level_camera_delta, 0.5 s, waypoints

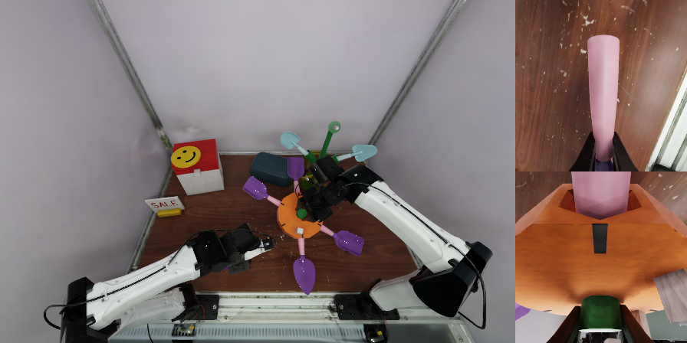R 150 587 299, -39 92 7, 50 27 -82, 32. L -49 673 193, 24 93 29, 25 23 -94, 18. Camera 800, -1 77 64, 100 1 0

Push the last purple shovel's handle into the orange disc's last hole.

R500500500500500500468 L536466520513470485482
